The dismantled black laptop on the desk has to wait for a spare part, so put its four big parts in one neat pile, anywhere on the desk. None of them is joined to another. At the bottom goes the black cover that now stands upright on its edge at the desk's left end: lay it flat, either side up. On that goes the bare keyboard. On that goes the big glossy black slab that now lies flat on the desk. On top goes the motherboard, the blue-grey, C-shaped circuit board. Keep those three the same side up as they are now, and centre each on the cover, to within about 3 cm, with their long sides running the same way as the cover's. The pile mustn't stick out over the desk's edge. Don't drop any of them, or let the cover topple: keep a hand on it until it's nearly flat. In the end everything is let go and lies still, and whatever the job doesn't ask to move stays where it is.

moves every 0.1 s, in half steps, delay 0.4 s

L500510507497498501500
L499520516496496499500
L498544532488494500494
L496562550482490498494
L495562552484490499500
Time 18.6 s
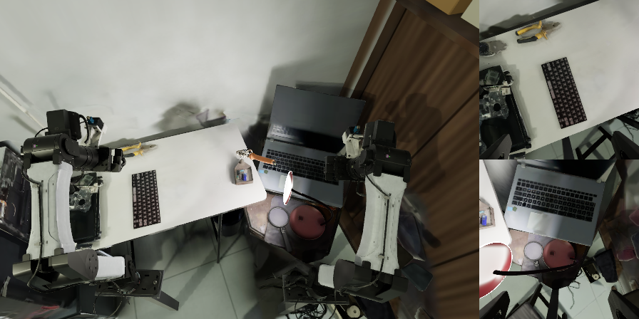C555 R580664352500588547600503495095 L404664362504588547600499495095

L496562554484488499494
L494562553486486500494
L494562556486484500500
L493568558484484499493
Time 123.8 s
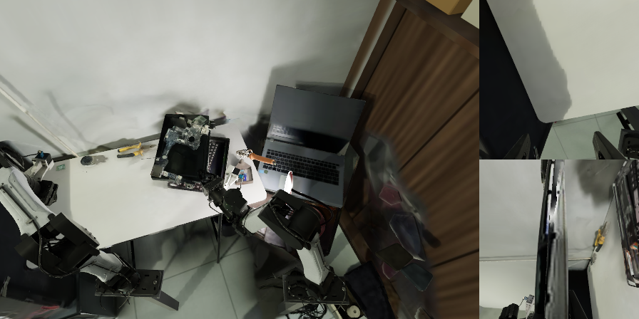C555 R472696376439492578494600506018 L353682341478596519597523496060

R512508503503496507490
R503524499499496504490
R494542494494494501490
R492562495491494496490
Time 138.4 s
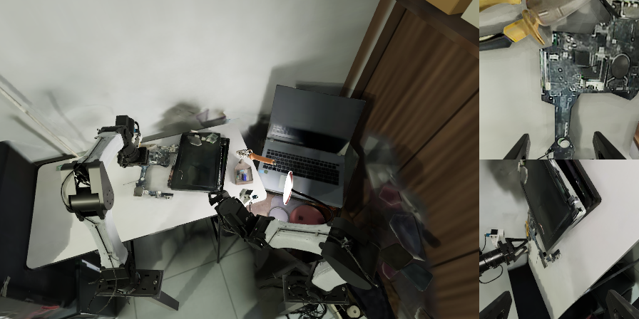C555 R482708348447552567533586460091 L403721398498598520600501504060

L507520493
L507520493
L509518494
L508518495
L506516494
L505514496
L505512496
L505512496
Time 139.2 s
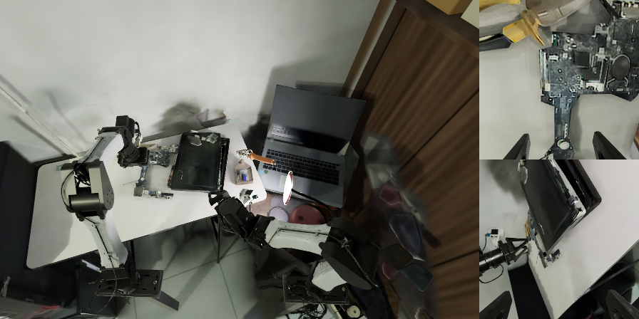C555 R482708348447552567533586460091 L403722398498598520600501504060

L503512495
L503512495
L505512496
L505512496
L503512495
L505512496
L505512496
L505512496
L503512495
L505512496
L503510495
L504508498
L502508497
L502508497
L504514498
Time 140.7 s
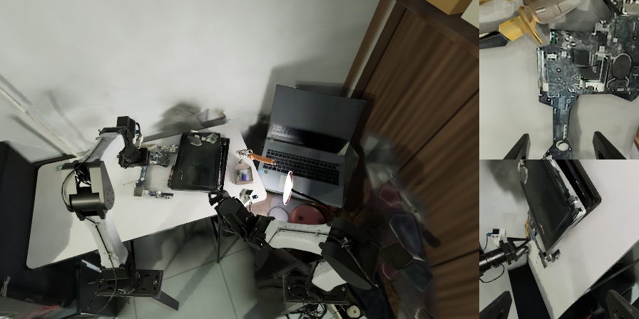C555 R482708348447552567533586460091 L404723398498598520600501504060

L504520498
L505536496
L505550496
L505556496
L504556501498498499500
L502544504501498498495
L503534507503498499495
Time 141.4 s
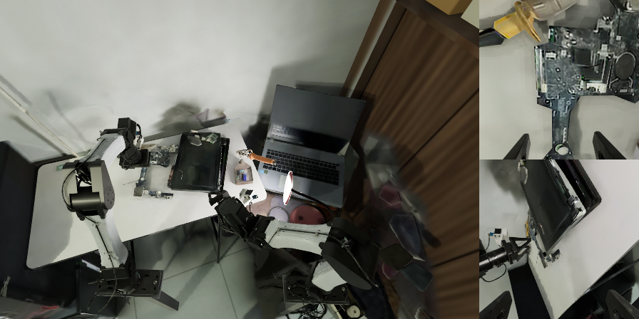C555 R482708348447552567533586460091 L404727397498598519600501504060

L501526506503498499490
L501522506503498499492
L502516504502500501483
L502512501500500500486
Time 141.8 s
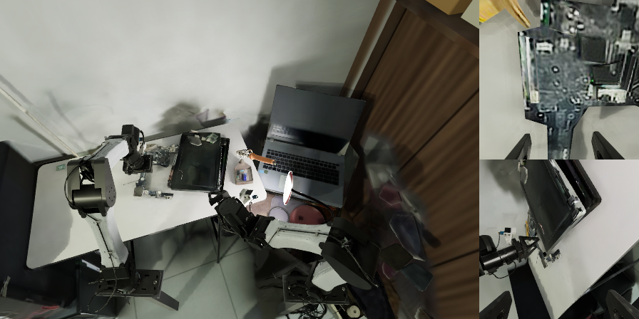C555 R482708348447552567533586460091 L404734396499598518600500505054

L503508499500500500479
L501508498498500499486
L502508497498500499493
L502508497498500499495
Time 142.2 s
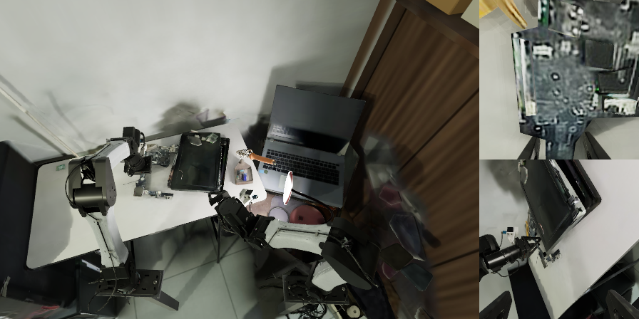C555 R482708348447552567533586460091 L404736397499598519600500505032

L502508497498500499495
L502508497498500499495
L502508497498500499483
L502508497
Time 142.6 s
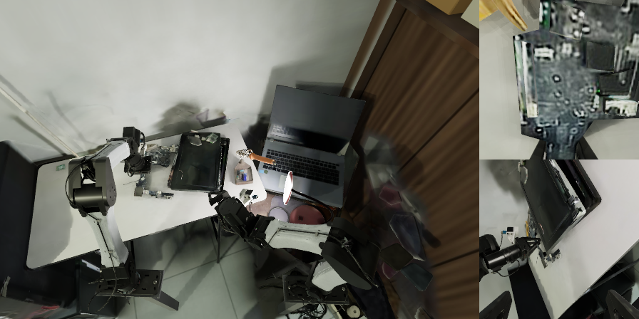C555 R482708348447552567533586460091 L404736397499598519600500505026

L502508497
L502508497
L502508497
L501492496
L500476493
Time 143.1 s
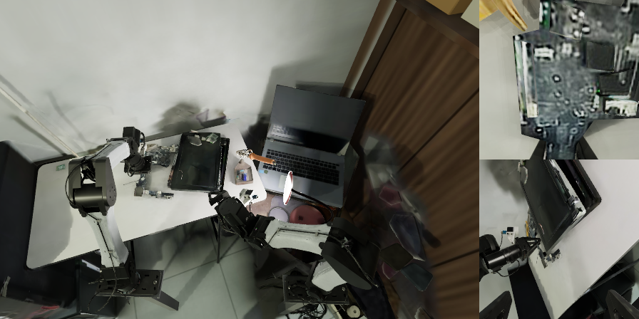C555 R482708348447552567533586460091 L404736397499598519600500505026

L497442486
L495410482
L494380480
L492356483
L491362492511500502490
L489380495511500502490
L490416493508500503490
L490438493
L489446498508500503490
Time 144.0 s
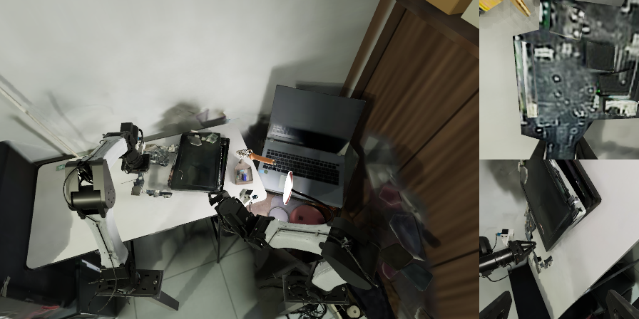C555 R482708348447552567533586460091 L405724394500599515600500505026

L491446503511500502490
L490446508511500502490
L489444510512500503490
L489444510512500503490
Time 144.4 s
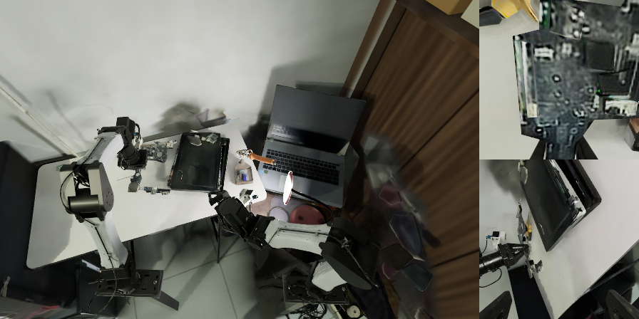C555 R482708348447552567533586460091 L405721393500599513600500505026

L489446510512500503490
L489446510512500503490
L491446511512500503490
L490444512512500503490
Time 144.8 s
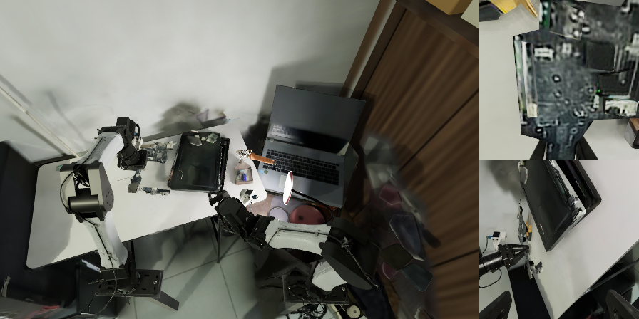C555 R482708348447552567533586460091 L405721392500599513600500505026

L490446512512500503490
L490446512512500503490
L489448510512500503490
L489448510512500503490
L488448511512500503490
L489448510512500503490
L489448510512500503490
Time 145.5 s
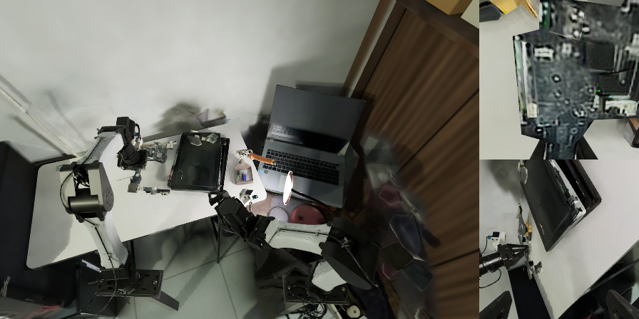C555 R482708348447552567533586460091 L405721392500599513600500505026

L489448510512500503490
L489448510512500503490
L489448510512500503490
L491450511512500503490
L492460509511500502490
L497478505506502502490
L497496501
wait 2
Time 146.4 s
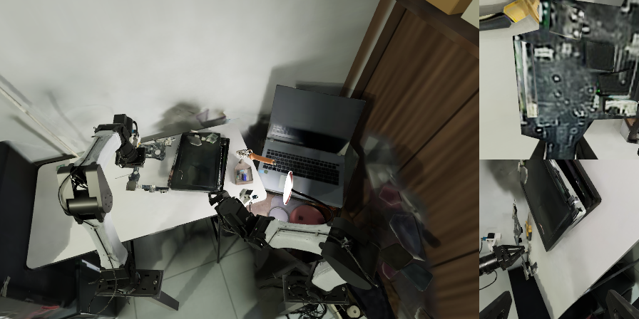C555 R482708348447552567533586460091 L404715394499598518600500506026

hold
L511500505
L525500509
L553500518502504501490
